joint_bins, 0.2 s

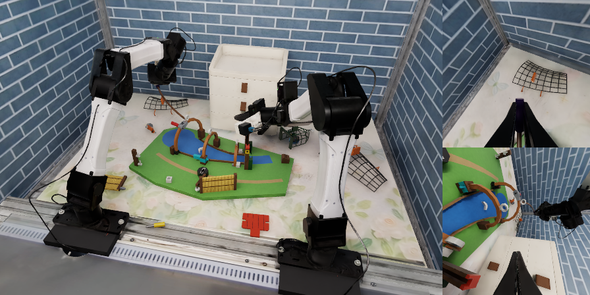R joints 19 104 57 16 -52 -109, 387 -41 160, 27 91 -32, 19 27 94, 0. L joints -11 131 122 -53 -36 -28, 554 304 173, 49 51 -71, 53 -82 -22, 12. Camera -467 -153 704, 77 15 -62, 20 -98 0

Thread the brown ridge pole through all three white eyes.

128 128 128 128 128 128 0 127 127 127 128 126 127 0
